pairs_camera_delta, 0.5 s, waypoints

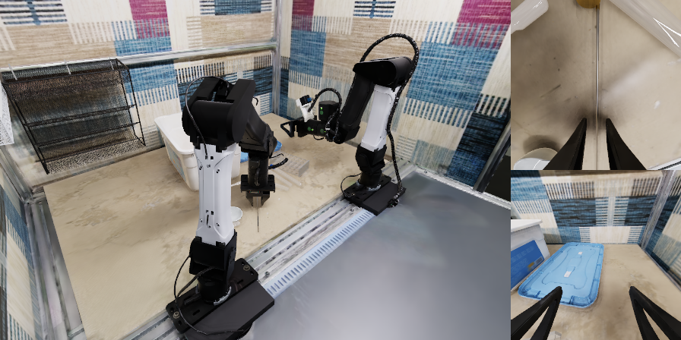R 146 -190 1095, -66 -26 71, 75 -34 57, 94. L 6 101 857, -1 75 66, 100 0 2, 27. Camera 564, 0 -84 -54

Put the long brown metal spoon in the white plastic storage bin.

R: position x=+0 y=+0 z=+0 | L: position x=+1 y=+0 z=+8 rotation rx=+1.5 ry=+0.0 rz=-0.7 grip=-9
